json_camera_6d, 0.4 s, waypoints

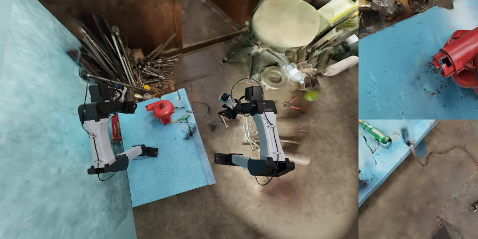R 269 -61 676, -51 -3 86, 54 -79 29, 54. L -302 -84 643, 12 -21 97, 99 10 -10, 92. Camera 885, -7 -24 -97
{"right": {"position": [0.269, -0.061, 0.676], "rotation": [-0.674, -0.609, -0.418, 0.536, -0.793, 0.290], "gripper": 0.054}, "left": {"position": [-0.302, -0.084, 0.643], "rotation": [0.076, -0.973, -0.219, 0.990, 0.100, -0.101], "gripper": 0.092}}

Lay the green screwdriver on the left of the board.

{"right": {"position": [0.195, -0.075, 0.708], "rotation": [-0.740, -0.221, -0.636, 0.024, -0.953, 0.303], "gripper": 0.054}, "left": {"position": [-0.302, -0.084, 0.643], "rotation": [0.076, -0.973, -0.219, 0.990, 0.100, -0.101], "gripper": 0.092}}
